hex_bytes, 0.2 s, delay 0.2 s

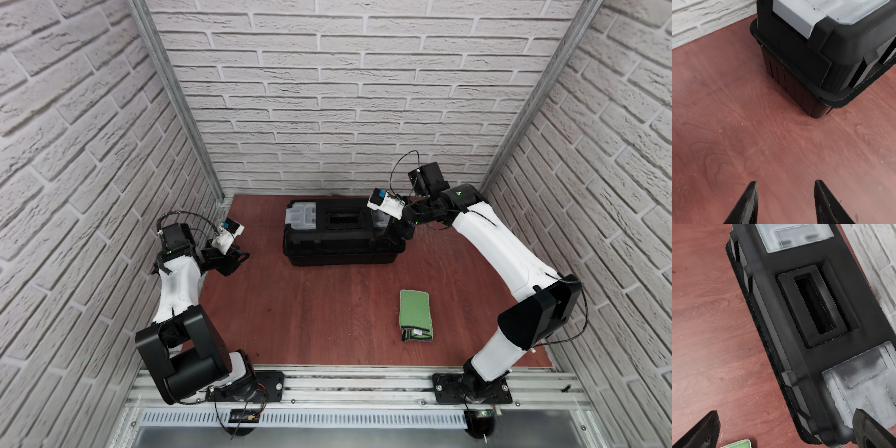R 147 596 489, -54 78 33, 34 -16 93, 89. L -276 695 457, 44 64 63, 82 0 -58, 39. Camera 878, 1 77 64, 100 -2 0

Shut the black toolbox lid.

done
